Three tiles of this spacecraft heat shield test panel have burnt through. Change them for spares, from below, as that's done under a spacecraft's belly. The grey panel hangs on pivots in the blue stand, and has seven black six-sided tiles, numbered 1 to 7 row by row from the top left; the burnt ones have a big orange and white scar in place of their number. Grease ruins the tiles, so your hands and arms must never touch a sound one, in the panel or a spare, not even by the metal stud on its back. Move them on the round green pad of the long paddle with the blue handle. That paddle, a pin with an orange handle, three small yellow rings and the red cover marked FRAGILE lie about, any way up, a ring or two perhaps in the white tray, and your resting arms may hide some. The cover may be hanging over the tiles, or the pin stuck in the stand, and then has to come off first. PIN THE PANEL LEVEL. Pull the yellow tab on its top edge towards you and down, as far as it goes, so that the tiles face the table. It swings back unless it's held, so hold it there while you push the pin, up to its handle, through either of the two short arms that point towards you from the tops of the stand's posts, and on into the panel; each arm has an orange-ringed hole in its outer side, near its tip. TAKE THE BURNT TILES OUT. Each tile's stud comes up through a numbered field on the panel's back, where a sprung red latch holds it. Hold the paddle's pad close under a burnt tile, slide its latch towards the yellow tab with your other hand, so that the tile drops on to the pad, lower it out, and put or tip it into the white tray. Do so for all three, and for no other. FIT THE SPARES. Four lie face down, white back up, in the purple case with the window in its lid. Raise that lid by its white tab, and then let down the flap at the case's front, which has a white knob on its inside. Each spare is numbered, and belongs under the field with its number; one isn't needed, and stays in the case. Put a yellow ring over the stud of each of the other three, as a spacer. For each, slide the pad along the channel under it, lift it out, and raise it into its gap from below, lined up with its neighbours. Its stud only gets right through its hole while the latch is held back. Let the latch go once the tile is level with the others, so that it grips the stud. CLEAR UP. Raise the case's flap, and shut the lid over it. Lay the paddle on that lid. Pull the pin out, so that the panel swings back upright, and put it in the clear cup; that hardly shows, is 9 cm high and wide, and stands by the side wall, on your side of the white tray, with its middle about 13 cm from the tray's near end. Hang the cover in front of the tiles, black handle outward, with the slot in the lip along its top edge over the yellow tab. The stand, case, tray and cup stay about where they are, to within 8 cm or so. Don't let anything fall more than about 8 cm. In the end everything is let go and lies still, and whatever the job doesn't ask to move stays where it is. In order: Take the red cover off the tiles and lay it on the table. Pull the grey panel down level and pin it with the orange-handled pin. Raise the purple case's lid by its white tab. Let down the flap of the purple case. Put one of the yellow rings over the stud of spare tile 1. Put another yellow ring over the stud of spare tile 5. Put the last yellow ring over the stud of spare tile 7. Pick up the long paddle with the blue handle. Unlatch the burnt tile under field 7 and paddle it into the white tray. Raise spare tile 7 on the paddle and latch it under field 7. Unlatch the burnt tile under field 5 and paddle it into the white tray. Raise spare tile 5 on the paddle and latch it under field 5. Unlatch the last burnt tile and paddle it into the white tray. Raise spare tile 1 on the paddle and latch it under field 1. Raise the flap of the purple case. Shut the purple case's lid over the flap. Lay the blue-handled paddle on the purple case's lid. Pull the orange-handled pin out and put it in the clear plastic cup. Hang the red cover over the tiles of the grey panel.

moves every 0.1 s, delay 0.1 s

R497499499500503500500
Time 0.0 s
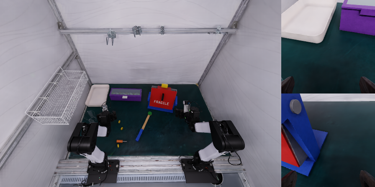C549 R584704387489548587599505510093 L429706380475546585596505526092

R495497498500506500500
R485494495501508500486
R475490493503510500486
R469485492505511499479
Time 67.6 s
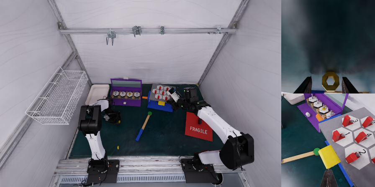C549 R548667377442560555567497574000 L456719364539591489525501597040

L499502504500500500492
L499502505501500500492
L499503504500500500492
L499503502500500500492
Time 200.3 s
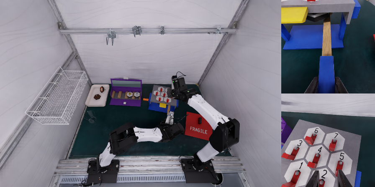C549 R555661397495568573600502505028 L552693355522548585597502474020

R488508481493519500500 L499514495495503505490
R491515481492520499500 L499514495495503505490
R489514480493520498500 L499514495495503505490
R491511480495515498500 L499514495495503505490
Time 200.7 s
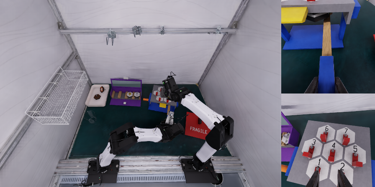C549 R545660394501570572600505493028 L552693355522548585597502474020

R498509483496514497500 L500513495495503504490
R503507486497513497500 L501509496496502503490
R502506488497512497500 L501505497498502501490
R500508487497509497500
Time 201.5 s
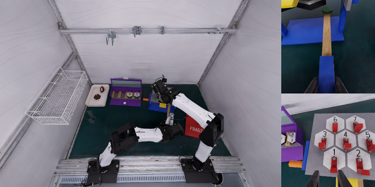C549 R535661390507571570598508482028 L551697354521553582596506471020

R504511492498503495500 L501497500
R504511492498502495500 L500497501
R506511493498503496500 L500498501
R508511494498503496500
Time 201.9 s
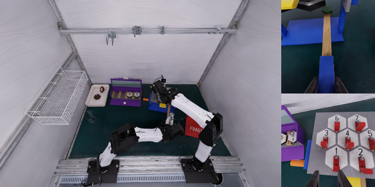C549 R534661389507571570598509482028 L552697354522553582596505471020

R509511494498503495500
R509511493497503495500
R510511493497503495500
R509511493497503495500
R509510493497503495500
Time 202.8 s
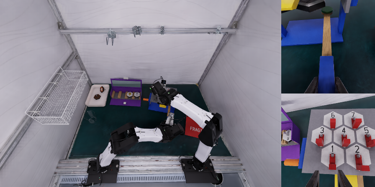C549 R536664388511572568598505479028 L552697354522552582596504471020

hold
R500498500
R500498500
R500498500
R500498500
R500498500
R500498500
R500498500
R500498500
hold
R502504502499500499500 L496497499500499499490
R503510504498501498500 L492496498501498498490
R504518506496501497500 L483494496501498498490
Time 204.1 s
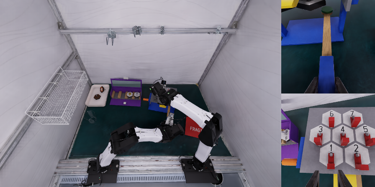C549 R536665388512573568598504479028 L551698354521553582596505471020

R504526507494501495500 L477490494502497496490
R504530507494502495500 L472486492502497495490
R503530507494501495500 L470486491502496495490
R502522505495501496500 L469488490502497495490
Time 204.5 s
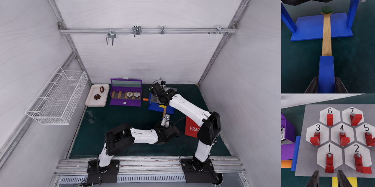C549 R537669389514574565597501478028 L542698351519553583596508473020

R501513504497500498500 L471491490502497496490
R501509504 L480493492501498496490
R500507503 L485494494501498496490
R500507503 L488495494501498496490
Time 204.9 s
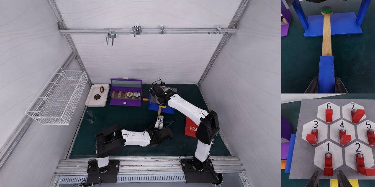C549 R537672389516575564597499477028 L532696348518552584596507475020

R500507503 L486496494500498497490
R500507503 L492496496500499497490
R499505502 L496492497500499496490
R498502501 L499490498501499496490
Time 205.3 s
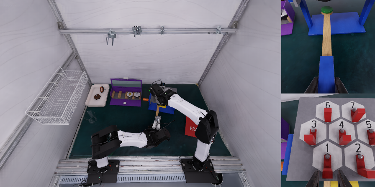C549 R538673389517576563597498477028 L528695347518551584597507475020

R498499500 L500489498501499496490
R498499500 L500491499501499496490
R498498500 L500491499500500496490
R498498500 L500491499500500496490
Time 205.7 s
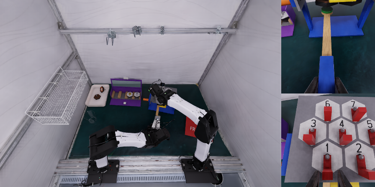C549 R538674389517576563597497477028 L527693347519550584597505475020

R499498500 L501490499500500496490
R499498500 L501492499500500497490
R499498500 L501496499
R499498500 L501498499
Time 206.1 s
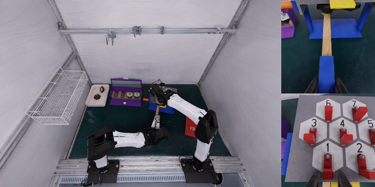C549 R537674389517576562597497477028 L527690347520549585597503476020

R500498501 L502498499
L501499500
L501499499
L501499499
L501499500
L501499500
L501499499
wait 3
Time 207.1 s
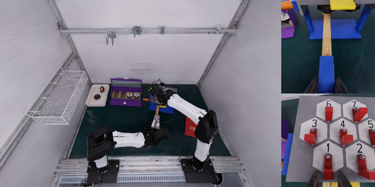C549 R537674390516576563597498477028 L527690347520549585597501476020

hold
R500500500500501500481
R500500500500501500481
R500500500500501500491
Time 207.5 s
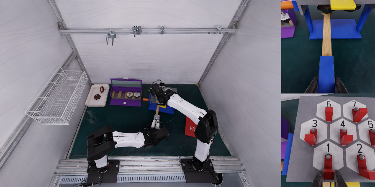C549 R537673390516576563597498477017 L527690347520549585597501476020

R499500500500500500495
R500500500500500500495
R500500500500500500495
R500500500500500500504
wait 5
R498500496
R496500491500498499500
R496500489
R496500486499497499500
R497501486
R497501486
R497501486 L501505500500500501490
R497500487 L501510500499500502490
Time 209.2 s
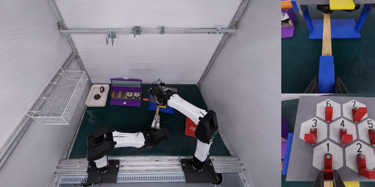C549 R537673389517576563597497477015 L527690347521549585597501476020

R497500487 L501518500499500505490
R497500489 L501525500498500507490
R498500492 L501531500497500508490
R499500495 L500532500497500508490
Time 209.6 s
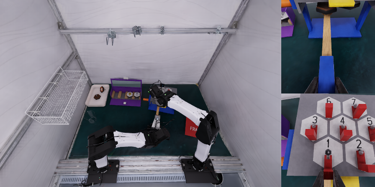C549 R537673387517576563597497478015 L528691346520550584597502475020

R499500497 L499528500498499507490
R499501497 L499523501499499506490
R499501498 L499520501499499505490
R500500498 L499516501500499504490
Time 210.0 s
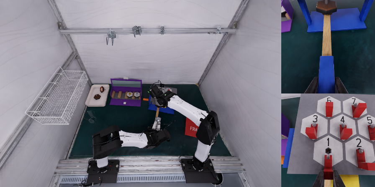C549 R537673387516576563598497478015 L528698346517553583596508475020

L500515501500499504490
L500516501500499504490
L500518502499499505490
L498518502499499505490
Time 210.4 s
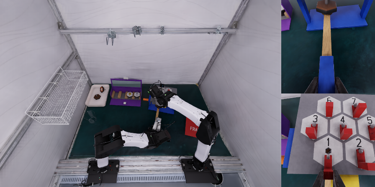C549 R537673387516576563598497478015 L528700346516554582596510475020

L498515502500499504490
L497513501500499503490
L497512501500499503490
L497511501500499503490
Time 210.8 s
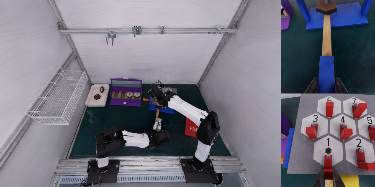C549 R537673387516576563598497479015 L528701346516555582596511474020

L497511501500499503490
L497511501500499503490
L497510501500499503490
L498506501
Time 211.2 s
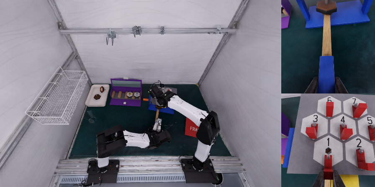C549 R537673386516576563598497479015 L528703346515555582596512474020

L498502502
L499499502
L499499502
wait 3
R501499504501502501500 L497500499
R503499507 L495502496501499499490
R504498509501503501500 L490506491502499497490
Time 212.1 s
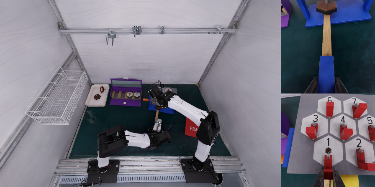C549 R537673386516576563598496480015 L528704346514555582596513475020

R504497511502504501500 L485510485503499496490
R504497511502503501500 L483511481504499494490
R504498511502504501500 L486505481505498489490
R504498511502504501514 L488500483506497486490
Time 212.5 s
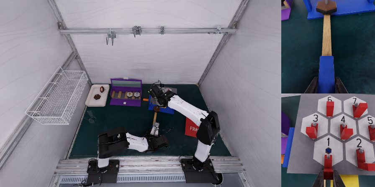C549 R537673386516577562598497480015 L524711341514554583596513475020

R504498511502504501511 L488497484506497484490
R504498511502504501506 L480494491505495487490
R504497513504506502500 L472493497503493490490
R504498513504506502500 L465488507502492494490
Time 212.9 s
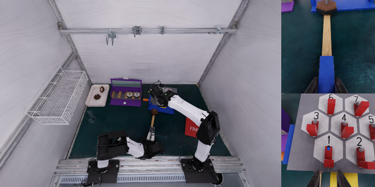C549 R536673386515578561598496482025 L518714336517550585597505477020

R503501511503505501500 L459485513500491497490
R503503510503505501500 L465487514500492499490
R502503508502504500500 L463487515499492501490
R501504506502503500500 L461490514498492503490
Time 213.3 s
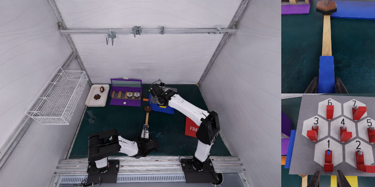C549 R537672387515577562598498479025 L509710340513548587599499486020

R500502503 L454491516497491504490
L453491517497491504490
L454492515496492504490
L456494514495493504490
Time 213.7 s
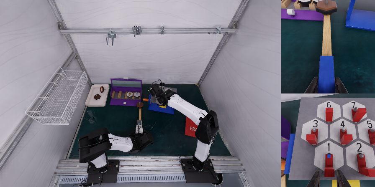C549 R537672389516576563597498477025 L497705347502547588600498499020

R501501499 L457495513494493504490
R500502499 L458496512494493504490
R500502499 L458497511494494504490
R500502499 L458498510494494504490
